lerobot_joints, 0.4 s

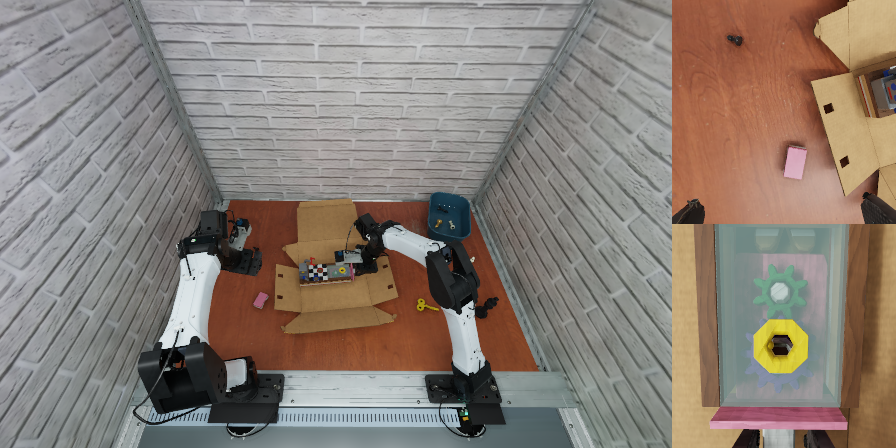R joints 31 127 97 -51 -17 -63, 366 -20 35, -3 34 -94, 99 10 1, 29. L joints 10 74 70 -62 8 18, 294 327 203, 41 -7 -91, -17 -99 0, 85. Camera -124 64 901, 63 -1 -78, 0 -100 1
{"right_j1.pos": 31.5, "right_j2.pos": 126.5, "right_j3.pos": 96.9, "right_j4.pos": -50.7, "right_j5.pos": -16.9, "right_j6.pos": -63.3, "right_grip.pos": 31, "left_j1.pos": 10.2, "left_j2.pos": 74.0, "left_j3.pos": 69.9, "left_j4.pos": -61.9, "left_j5.pos": 7.9, "left_j6.pos": 18.2, "left_grip.pos": 91}

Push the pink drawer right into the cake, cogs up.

{"right_j1.pos": 31.9, "right_j2.pos": 126.9, "right_j3.pos": 97.5, "right_j4.pos": -50.9, "right_j5.pos": -17.4, "right_j6.pos": -63.4, "right_grip.pos": 31, "left_j1.pos": 10.2, "left_j2.pos": 74.0, "left_j3.pos": 69.9, "left_j4.pos": -61.9, "left_j5.pos": 7.9, "left_j6.pos": 18.2, "left_grip.pos": 90}
